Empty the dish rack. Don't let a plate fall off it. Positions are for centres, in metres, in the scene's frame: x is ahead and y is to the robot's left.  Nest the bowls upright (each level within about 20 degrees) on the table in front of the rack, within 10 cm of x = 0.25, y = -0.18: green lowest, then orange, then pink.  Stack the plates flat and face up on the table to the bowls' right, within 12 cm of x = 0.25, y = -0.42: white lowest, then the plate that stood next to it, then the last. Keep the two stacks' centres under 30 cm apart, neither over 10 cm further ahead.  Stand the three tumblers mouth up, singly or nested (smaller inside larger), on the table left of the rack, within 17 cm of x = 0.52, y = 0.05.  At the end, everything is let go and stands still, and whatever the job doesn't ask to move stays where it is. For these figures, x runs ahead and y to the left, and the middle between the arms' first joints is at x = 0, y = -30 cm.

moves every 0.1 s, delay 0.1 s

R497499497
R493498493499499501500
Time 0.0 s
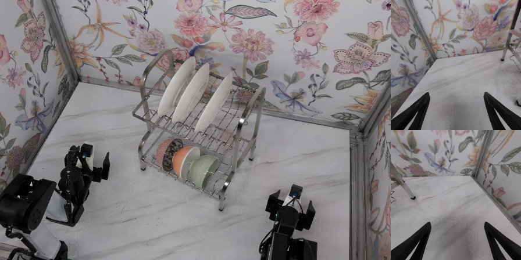C553 R577778394541531586591495458094 L416771434512516598597517486094

R486496486499498501495
R480495480499497501495
R478497477498497502493
R479500476496498503500
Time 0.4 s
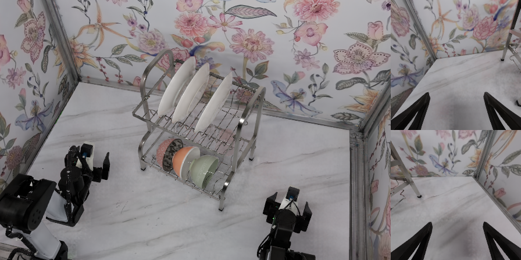C553 R572775390538530588592495462088 L416771434512516598597517486094

R480502475495499503494
R480505473494500503500
R480509472492500503495
R481512471491500503500
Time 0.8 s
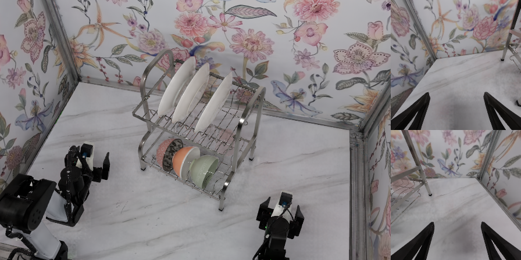C553 R564770384533529590594497466081 L416771434512516598597517486094

R483513470491500503494
R483516470490501503500
R484517470489501502494
R484517470489501502500
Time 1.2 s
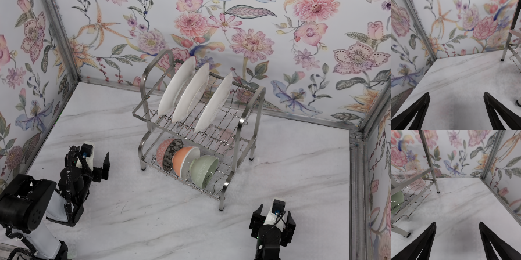C553 R556767377528529591596500470074 L416771434512516598597517486094

R486516470489502501495
R487512470490502501500
R488507471491503501495
R490500472493504501500
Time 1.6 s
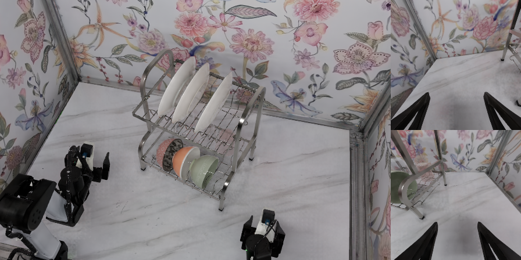C553 R548770369523537590597500476068 L416771434512516598597517486094

R490498473494504501494
R492497474495505500500
R490495481495505500492
R487492488496505501494
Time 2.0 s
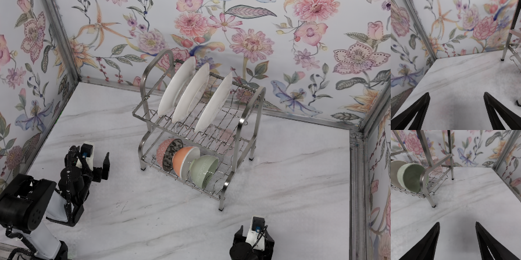C553 R539769362516542589598501482060 L416771434512516598597517486094

R482491500495504502489
R477489508496502503492
R481489510498502503495
R475486514499499505491
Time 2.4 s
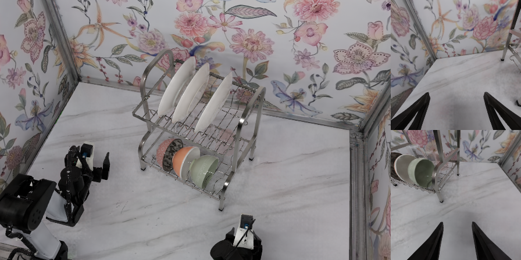C553 R531768363515550585599499483050 L416771434512516598597517486094

R468484518499497507491
R467483519499496507495
R462484521498493508492
R461485522497492508492
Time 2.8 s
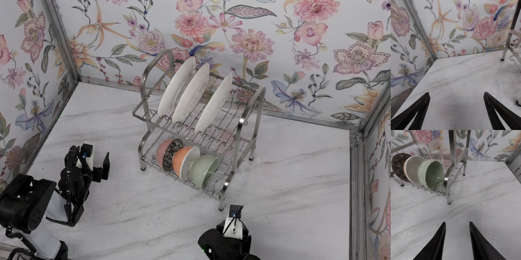C553 R523765367511553584599502486038 L416771434512516598597517486094

R464486521497492508495
R465488526496491508495
R469491530495490508500
R471490531496490508500
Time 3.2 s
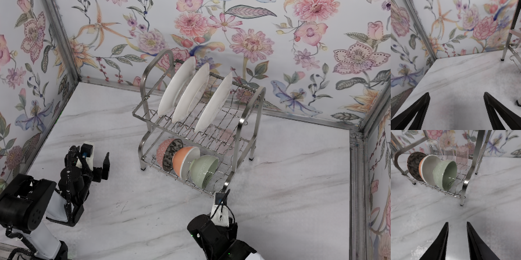C553 R513764374502560580600506493030 L416771434512516598597517486094

R473491530497489508500
R477492525497489507500
R482493523498490506500
R484492520499491505500
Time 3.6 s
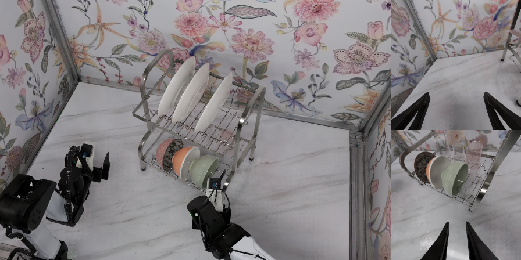C553 R508764382492565576599512500030 L416771434512516598597517486094

R486492517500493505500
R488492514500494504500
R489492514501495504500
R491492514501495504500
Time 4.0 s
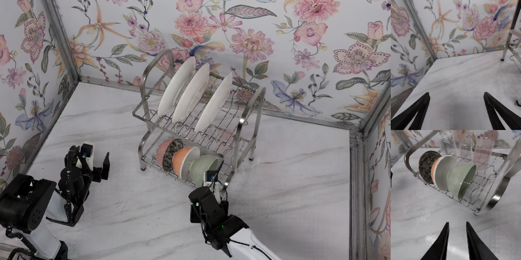C553 R505764386487567573599515505030 L416771434512516598597517486094

R491492514501496503500
R492491513501496503500
R493491511502497503500
R495491508503498502500
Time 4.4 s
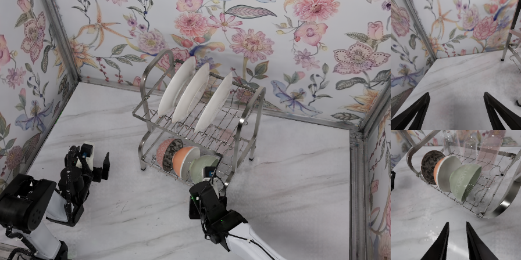C553 R504764388483568572598517507030 L416771434512516598597517486094

R496492507503499502500
R497492506503499501500
R497492506503499501500
R497493506
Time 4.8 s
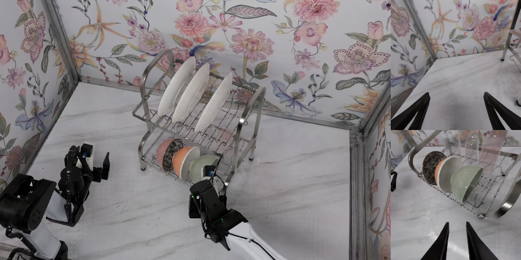C553 R503764388482567572598517508030 L416771434512516598597517486094

R497493506
R498494505
R500496503
hold
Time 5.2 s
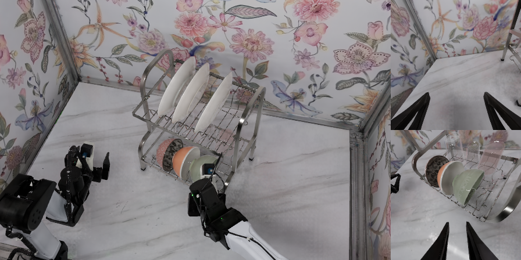C553 R502762390481566573598518509030 L416771434512516598597517486094

hold
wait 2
R501503503500499501500
R501506508500497501500
R502512517501494502500
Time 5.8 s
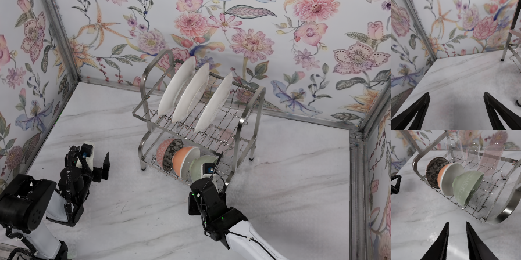C553 R503762391481565573598519509030 L416771434512516598597517486094

R502517521501492502500
R500515516501492502500
R496515512501492502500
R494515509501492502500
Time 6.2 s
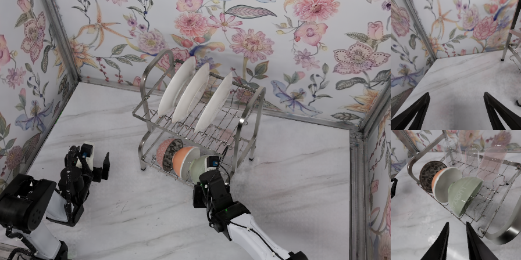C553 R505765398476563574597520514030 L416771434512516598597517486094

R495517508501493502500
R497516505500495501500
R497514503500496500500
R496512503500497500500
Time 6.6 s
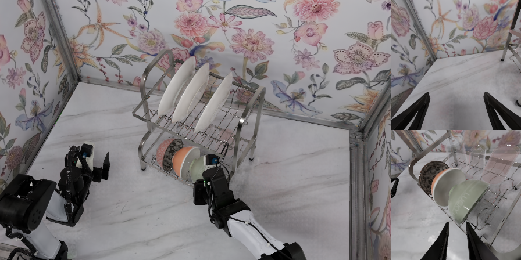C553 R504767402472562573596522519030 L416771434512516598597517486094

R497513503
R498513503
R498512504
R499509503
